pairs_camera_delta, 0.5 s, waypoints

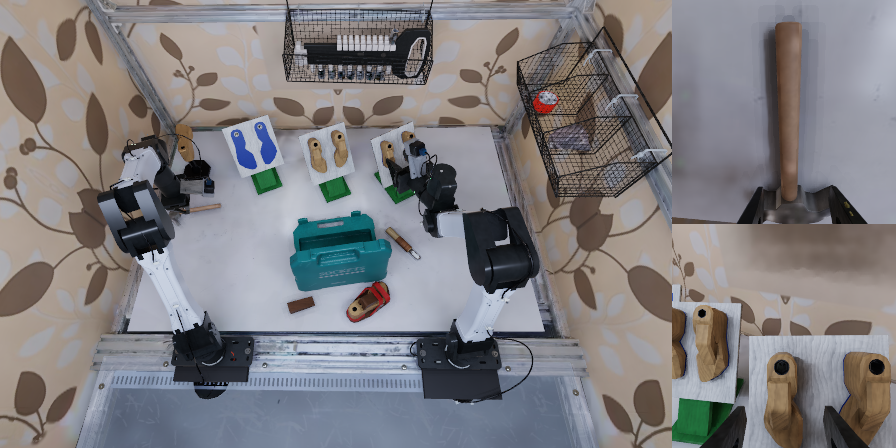R 169 -180 963, -47 -71 52, 88 -43 20, 52. L -457 -55 1063, 4 48 88, 19 86 -47, 42. Camera 947, -2 -47 -88

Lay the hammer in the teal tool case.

R: position x=+0 y=+0 z=+0 rotation rx=-0.4 ry=-0.3 rz=-0.2 grip=+1 | L: position x=-4 y=-4 z=-1 rotation rx=+1.0 ry=-0.8 rz=+1.0 grip=+1
